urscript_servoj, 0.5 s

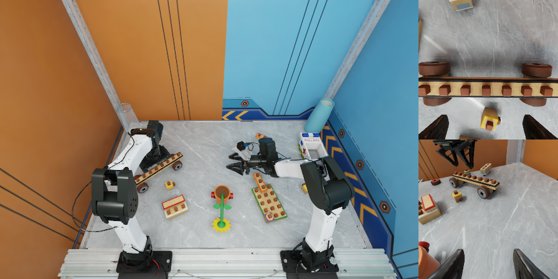R joints 19 111 56 21 -54 -23, 381 -32 107, 20 92 -33, 97 -24 -8, 56. L joints -4 101 82 -62 -9 -43, 363 307 116, 17 14 -97, 64 -77 0, 85. Camera -135 58 871, 65 1 -76, 0 -100 -1
servoj([0.3261, 1.9288, 0.9831, 0.3602, -0.9450, -0.3983]) # right
rq_move(103) # right
servoj([-0.0748, 1.7679, 1.4376, -1.0765, -0.1577, -0.7485]) # left
rq_move(25) # left

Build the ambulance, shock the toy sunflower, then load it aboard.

servoj([0.3123, 1.7867, 1.0821, -0.2047, -0.7346, -0.2959]) # right
rq_move(105) # right
rq_move(26) # left
